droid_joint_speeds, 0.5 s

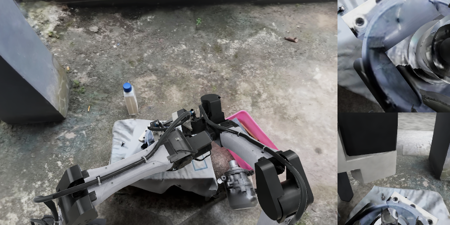R joints 23 112 70 2 -74 -38, 335 12 404, -19 97 -17, 98 19 0, 49. L joints -58 118 107 -81 -24 -89, 266 15 376, 35 23 -91, 51 -86 -2, 30. Camera 37 -3 1085, 49 1 -87, 6 -100 2

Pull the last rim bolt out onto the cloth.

[0.00, 0.00, 0.00, 0.00, 0.00, 0.00, 0.94, 0.00, 0.02, 0.04, -0.02, 0.00, -0.01, 1.00]
